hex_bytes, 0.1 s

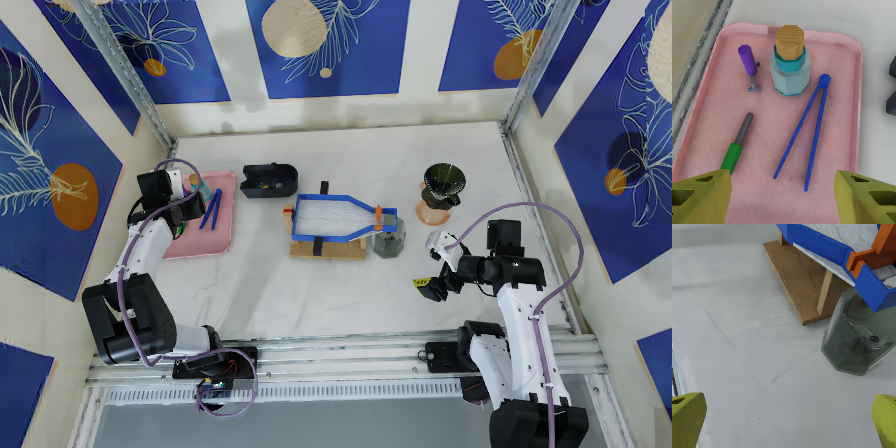R 159 768 349, -74 57 36, 44 0 90, 85. L -438 782 548, -17 71 68, 97 1 23, 51. Camera 935, -4 86 52, 100 5 0

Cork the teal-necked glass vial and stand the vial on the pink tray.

8008008008008008001447FF803807800800800705
